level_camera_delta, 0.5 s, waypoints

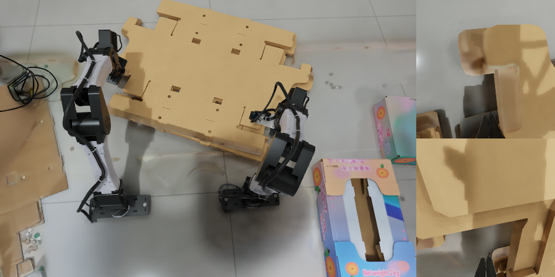R 296 956 415, 8 97 24, 30 -25 92, 0. L -323 935 629, -14 92 37, 39 -29 87, 0. Camera 1007, 3 93 36, 100 -4 0

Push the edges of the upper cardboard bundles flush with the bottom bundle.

R501520509500500501500 L502542501494500500500
